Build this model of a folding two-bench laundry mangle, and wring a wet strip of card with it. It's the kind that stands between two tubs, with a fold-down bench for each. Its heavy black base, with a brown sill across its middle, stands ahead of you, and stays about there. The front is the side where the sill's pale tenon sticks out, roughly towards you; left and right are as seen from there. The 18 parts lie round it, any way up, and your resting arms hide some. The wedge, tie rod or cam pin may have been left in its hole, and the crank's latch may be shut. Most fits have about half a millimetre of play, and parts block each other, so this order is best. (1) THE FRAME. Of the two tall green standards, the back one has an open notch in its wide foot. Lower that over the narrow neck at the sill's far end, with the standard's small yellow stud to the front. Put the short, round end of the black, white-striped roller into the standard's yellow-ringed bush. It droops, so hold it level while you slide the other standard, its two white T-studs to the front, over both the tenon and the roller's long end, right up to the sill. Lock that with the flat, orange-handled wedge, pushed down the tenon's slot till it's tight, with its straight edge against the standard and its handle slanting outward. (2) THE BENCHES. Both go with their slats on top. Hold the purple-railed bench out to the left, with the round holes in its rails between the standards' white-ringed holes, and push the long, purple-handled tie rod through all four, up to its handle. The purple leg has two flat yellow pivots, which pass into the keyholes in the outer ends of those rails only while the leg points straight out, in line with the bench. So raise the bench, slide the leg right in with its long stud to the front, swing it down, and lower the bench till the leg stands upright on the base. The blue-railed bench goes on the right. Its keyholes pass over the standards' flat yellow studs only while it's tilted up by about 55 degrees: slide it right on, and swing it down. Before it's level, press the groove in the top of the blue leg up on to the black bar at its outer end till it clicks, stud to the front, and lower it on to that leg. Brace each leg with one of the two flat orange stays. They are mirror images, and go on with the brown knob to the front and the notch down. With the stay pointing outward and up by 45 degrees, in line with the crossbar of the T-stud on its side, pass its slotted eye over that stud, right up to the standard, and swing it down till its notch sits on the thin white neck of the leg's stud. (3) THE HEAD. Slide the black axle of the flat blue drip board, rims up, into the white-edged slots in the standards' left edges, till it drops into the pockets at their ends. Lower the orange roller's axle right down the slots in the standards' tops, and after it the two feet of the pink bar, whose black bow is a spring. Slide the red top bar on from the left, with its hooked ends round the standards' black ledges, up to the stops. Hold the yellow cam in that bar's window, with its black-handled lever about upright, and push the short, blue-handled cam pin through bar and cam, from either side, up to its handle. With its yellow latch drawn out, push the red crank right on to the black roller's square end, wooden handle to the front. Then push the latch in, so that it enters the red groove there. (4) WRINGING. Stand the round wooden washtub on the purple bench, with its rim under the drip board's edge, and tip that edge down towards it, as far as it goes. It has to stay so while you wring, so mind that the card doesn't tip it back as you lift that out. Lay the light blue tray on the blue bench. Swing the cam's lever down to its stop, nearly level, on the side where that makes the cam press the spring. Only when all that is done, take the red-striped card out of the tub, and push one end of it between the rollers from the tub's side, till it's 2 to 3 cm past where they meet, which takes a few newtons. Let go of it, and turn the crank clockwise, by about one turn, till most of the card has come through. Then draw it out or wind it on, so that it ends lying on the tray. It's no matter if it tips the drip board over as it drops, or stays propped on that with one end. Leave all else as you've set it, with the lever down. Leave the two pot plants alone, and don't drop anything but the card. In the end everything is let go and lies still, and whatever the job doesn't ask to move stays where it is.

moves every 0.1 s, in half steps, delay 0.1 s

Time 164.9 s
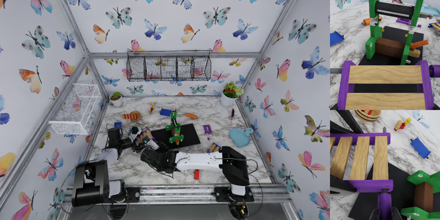C551 R488687342478552583578459547013 L472691351585529543547493412083

R511510482496500494490 L498502504
R511512484498500496490 L496504504
R511514484500498496490 L496504504
R513514485500496496490 L496504504
R513514487500494498490 L496504504
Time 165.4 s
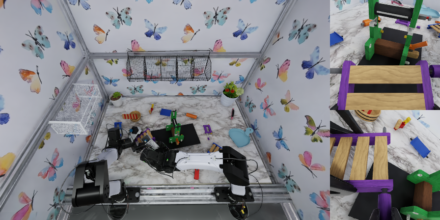C551 R488687341478552582578459547013 L472691351585529543547492412083

R513512485496492496490 L498502502
R515508485494492494490
R515504483490494494490
R515504483490496492490
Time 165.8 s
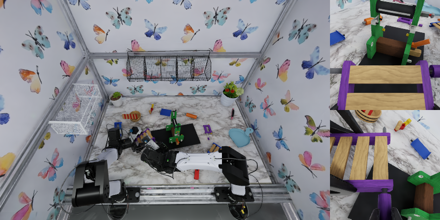C551 R487688342477551583578459547013 L471691352585530544548493413083

R513504481490498494490
R511504480492498496490
R513506483494498496490
R513508483496498496490
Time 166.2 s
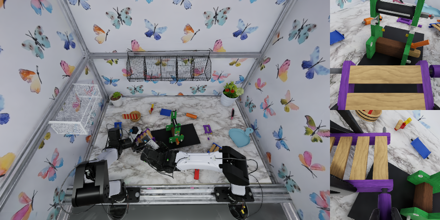C551 R488687342478552582578459547013 L472691351585530544548492413083

R511504486496498498490
R508502490498500500490
R508502490
R508502490
R508502490
R508502490
R508502490
R508502490
R506502492
R506504492
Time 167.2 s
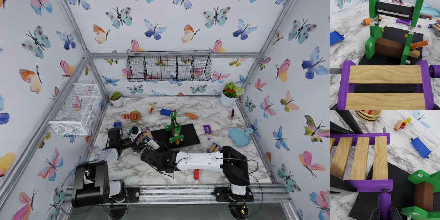C551 R488687341477552582579460547013 L472691351585530544548492413083

R506504492
R504506492
R502506492
R513506475498498496490
R522504457496496496490
R533504439496496494490 L498500502
R539502428498494490490 L492500508
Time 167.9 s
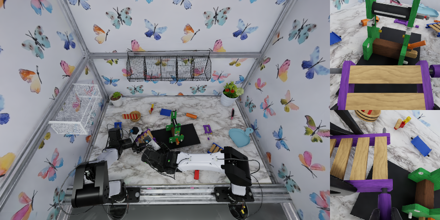C551 R489687339477552582580462547013 L473691351586529543547492412083

R541502428498496490490 L492500508
R539502434498496494490 L494498508506498502490
R537500446 L504494502510504502490
R532498457 L510492498510508500490
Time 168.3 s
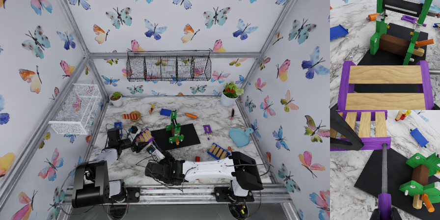C551 R495686327477553582577459548013 L470692352583532546552489415083

R524498467 L510492496510508500490
R519500473 L510494494508508500490
R517502477 L508496494506508500490
R515502481 L506496494504506500490
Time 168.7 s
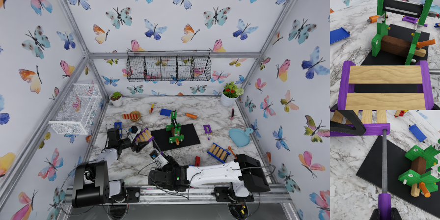C551 R499686321477553582577459548013 L470691353583531547552492415083

R513500483 L506498494
R509496486 L506498494
R503486486 L504500496
R498484492500500506490
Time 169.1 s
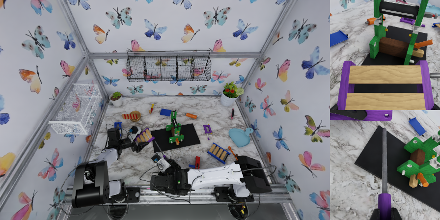C551 R502688319479554581575456549013 L471691352584530546550494414083

R494482498500500506490
R492482506502502508490
R486478509504502510490
R484478509503500512490
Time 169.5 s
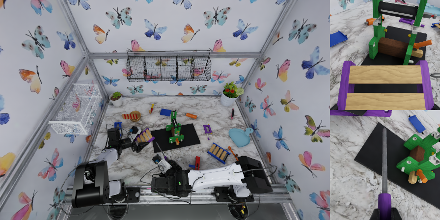C551 R504688317480555581575456549013 L471691352584530546549494413083

R484478509504500510490
R484478507504500510490
R484478507504500510490
R484478507504500510490
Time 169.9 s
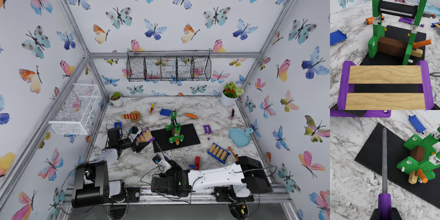C551 R503688317480555581576456549013 L471691352584530545549493413083

R484478509504500510490
R486478507504500510490
R486480503502498508490
R490484504
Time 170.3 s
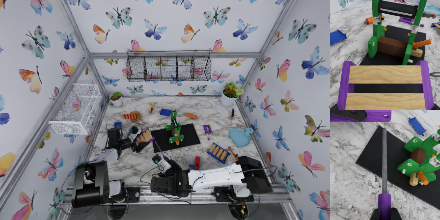C551 R502687317478554581577458548013 L471691352584530545549493413083

R494488502
R496494502
hold
hold
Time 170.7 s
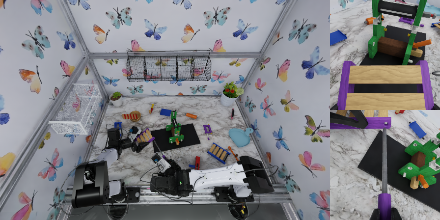C551 R501685317477553581577459549013 L471691352584530545549493413083

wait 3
R490508494498502510490
R483516487495502520490
R473524483495502528490
R471534479492502532490
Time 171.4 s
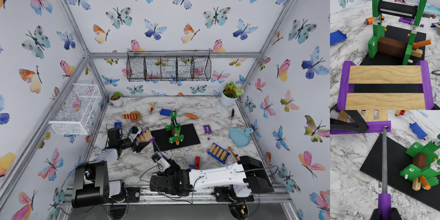C551 R500685318475552581580464548013 L471691352584530545549493413083

R478560465488500533490
R478580451486498537490
R482582453486496533490
R484586451482496535490
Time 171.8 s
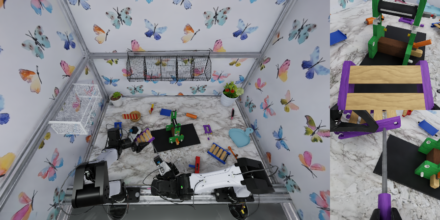C551 R497690314467549580585479548013 L471691352584530545549493413083

R486590449480498539490
R490584453481496531490
R500590456483494521490
R508584462485494515490
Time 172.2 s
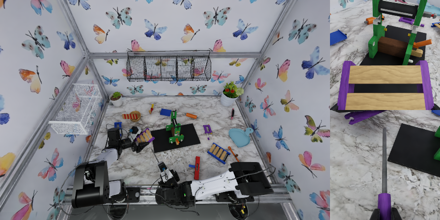C551 R497700308459547578587495549013 L471691352584530545550493413083

R514584463488492509490
R511582471490494504490
R507572480492494500490
R505566486492496498490
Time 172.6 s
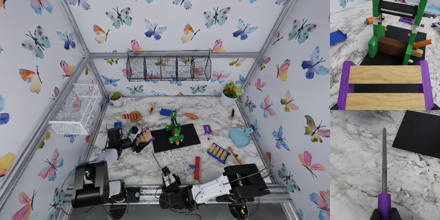C551 R498708305455547576586501550013 L471691352584530545550493413083

R509562486494496494490
R511558488494496494490
R513550489494494492490
R513550489494494492490
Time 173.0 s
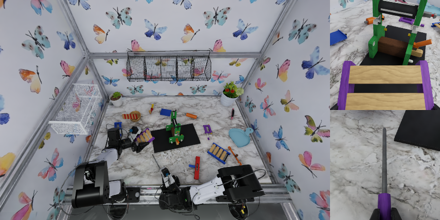C551 R498712305455547576587502550013 L471691352584530545550493413083

R513550489494494492490
R513556489494494490490
R517560489494494490490
R515552489494496490490
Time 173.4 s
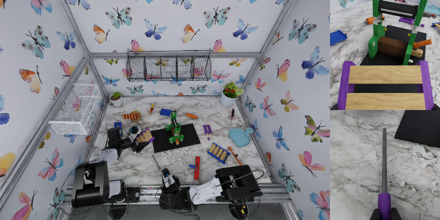C551 R498714305455547576586503550013 L471691352584530545550493413083

R515546489494496490490
R513540489494496492490
R513538489494494492490
R513538489494494492490
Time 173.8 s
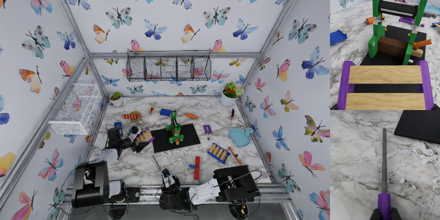C551 R498716305455547576587502550013 L471691352584530545550493413083

R513538489494494490490
R512534491496496490490
R508522492498496494490
R506510494
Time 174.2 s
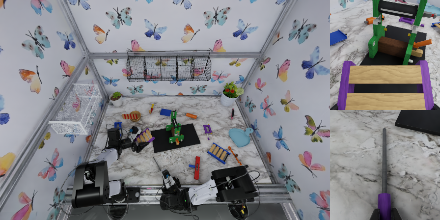C551 R499720304455550574586500552013 L471691352584530545550493413083

R502502498
hold
hold
R502502500500500500514
R502502500500500500514
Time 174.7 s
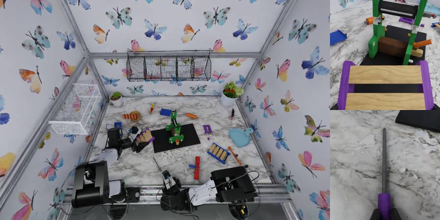C551 R499720303455550574585500552013 L471691352584530545550493413083

R502502500500500500511
hold
R516496493500504496500
R533492486502506494500
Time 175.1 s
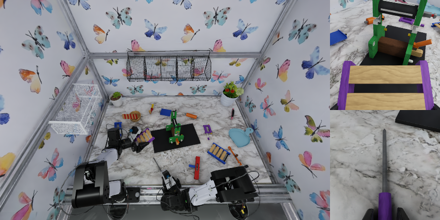C551 R500720303455550574585500552025 L471691352584530545550493413083

R541472470503504488500
R546452462505500482500
R533416478505500486500
R512382497504504492500
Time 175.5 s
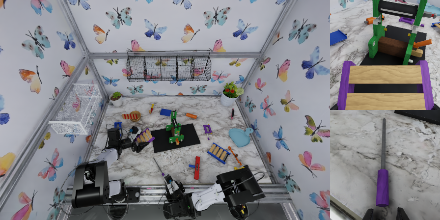C551 R505718297456554572584495554025 L471691352584530545550493413083

R501366524498506498511
R502368538494504498511
R521416567490506492506
R530458582489504487500
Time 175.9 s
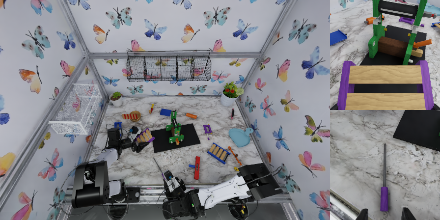C551 R504700298456555571585499553035 L471691352584530545550493413083

R529488573489502485500
R531506568489500485500
R535512564487498487500
R533512564488500489500
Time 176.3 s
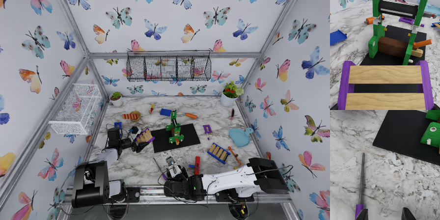C551 R509699311464562569587496549035 L471691352584530545550493413083

R533506566488500495500
R531504564488498497500
R531502562488496499500
R533500562490496502500
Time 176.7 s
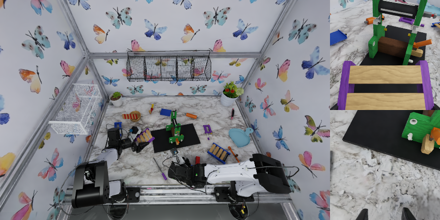C551 R517703322471570566588493546035 L471691352584530545550493413083

R535500560490494504500
R535498556492494506500
R537496556492494508500
R539494556494492510500
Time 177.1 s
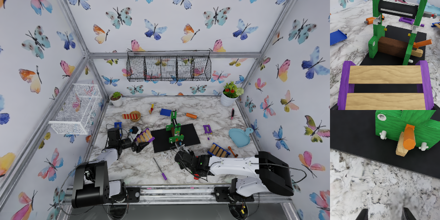C551 R526707332474575561589494545035 L471691352584530545550493413083

R538494552496492510500
R542492550498490510500
R542490548499488512500
R544488548501488512500
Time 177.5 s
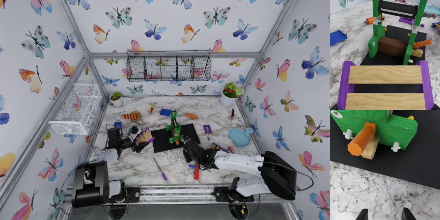C551 R536710340474578557590498544035 L471691352584530545550493413083

R546484546505488514500
R548482544507486514500
R548480540509486514500
R550478538515486515500
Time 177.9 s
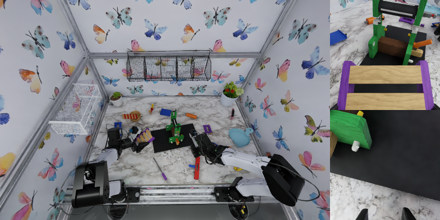C551 R547712346472579555590502543035 L471691352584530545550493413083

R552476537517484515500
R552474535519484515500
R555470531523486513500
R557470525525488513500
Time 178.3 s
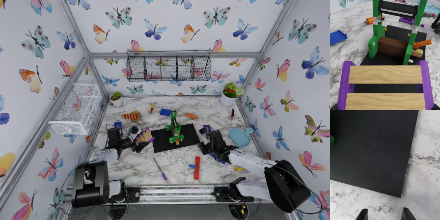C551 R560713351469576556590505543035 L471691352584530545550493413083

R563472523527490511500
R537470520524490509500
R537468520528492505500
R539466518528494503500
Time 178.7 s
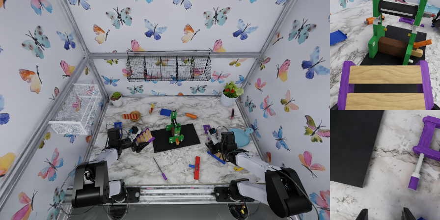C551 R572713352467572561590505542035 L471691352584530545550493413083

R551468518528500503500
R545468518528500501500
R531470517526496501500
R511478521520494501500
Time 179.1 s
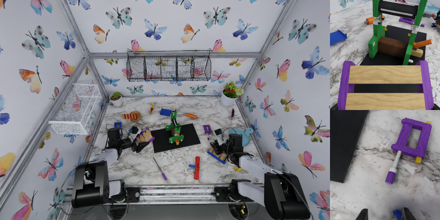C551 R580713353469567567592503539035 L471691352584530545550493413083

R497484524516492501500
R491490526512492503500
R491494524510494502500
R491490524512496503500
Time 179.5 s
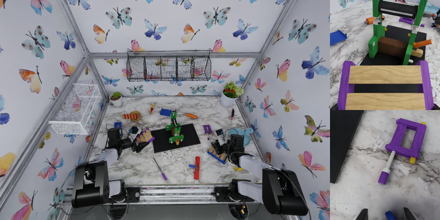C551 R581714354468566568592503540035 L471691352584530545550493413083

R491488526512496501500
R491490526512496501500
R493490522510498500500
R497484520512500501500
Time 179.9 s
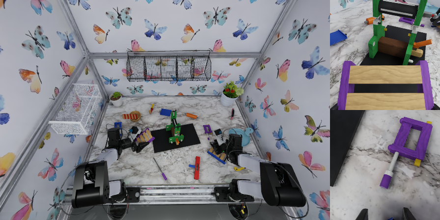C551 R580716356467566568591503542035 L471691352584530545550493413083

R499478518512500501500
R501480516510500500500
R501482512508500502500
R501482512508500502500
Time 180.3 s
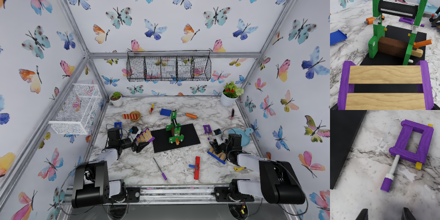C551 R580716356467565568591502542035 L471691352584530545550493413083

R501484512508500502500
R500486510506500502500
R498488508
R498490504
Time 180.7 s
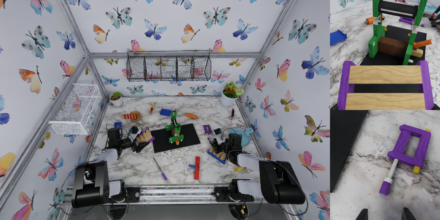C551 R580715357467563570591501542035 L471691352584530545550493413083

R498492504
R500492504
R500494504
R500496504
